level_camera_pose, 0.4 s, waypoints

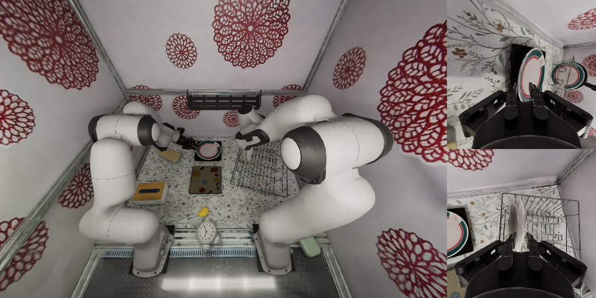R 178 698 650, 24 94 24, 96 -18 -24, 25. L -215 838 716, 75 66 1, 66 -75 1, 28. Camera 896, 0 77 64, 100 0 0
R545675412524594524596482476025 L446710429575566501566425501028

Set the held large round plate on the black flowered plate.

R545675413541589520589465470020 L441704428581559501559419502028
